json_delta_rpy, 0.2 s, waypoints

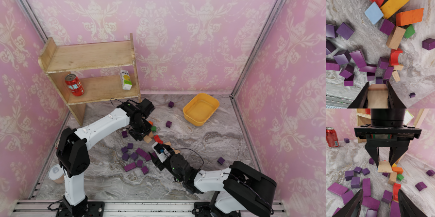R 237 -23 138, 73 65 -21, 69 -71 17, 59. L 310 34 131, 9 -15 -98, 69 -71 17, 29. Camera -125 -60 886, 64 0 -77, 0 -100 0

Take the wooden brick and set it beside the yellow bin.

{"right": {"position": {"x": 16.6, "y": 12.1, "z": 9.6}, "rotation": {"roll": 1.6, "pitch": -1.7, "yaw": 0.1}, "grip": 0.61}, "left": {"position": {"x": -3.6, "y": 2.8, "z": -1.9}, "rotation": {"roll": 0.8, "pitch": 0.6, "yaw": -0.1}, "grip": 0.24}}
